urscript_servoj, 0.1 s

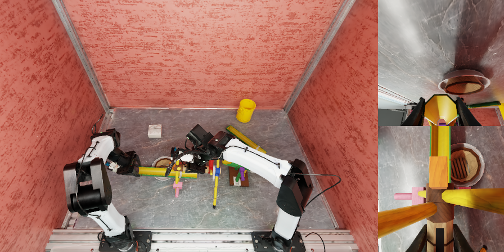R joints 49 106 93 -54 -17 -32, 249 58 156, 3 47 -88, 100 -9 -2, 28. L joints 12 97 67 -69 27 -70, 267 285 88, -6 -47 -88, 100 -10 -1, 40. Camera -116 61 883, 63 -1 -77, 0 -100 1
servoj([0.8551, 1.8432, 1.6151, -0.9399, -0.2980, -0.5573]) # right
rq_move(180) # right
servoj([0.2122, 1.6981, 1.1663, -1.2006, 0.4725, -1.2281]) # left
rq_move(148) # left

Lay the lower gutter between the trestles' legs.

rq_move(255) # right
servoj([0.1849, 1.6889, 1.1554, -1.1828, 0.4805, -1.2633]) # left
rq_move(255) # left
